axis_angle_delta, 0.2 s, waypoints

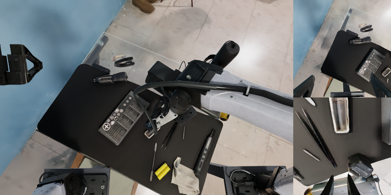R 236 -20 73, -1 -4 -100, 82 57 -3, 20. L 279 348 317, 48 -2 -87, -2 -100 1, 92. Camera 118 85 587, 32 -2 -95, -1 -100 2

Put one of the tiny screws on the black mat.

right position: 4.5 -5.7 1.2; rotation: 0.35 -0.19 0.92 5.7; gripper: 2.0
left position: 0.0 0.0 0.0
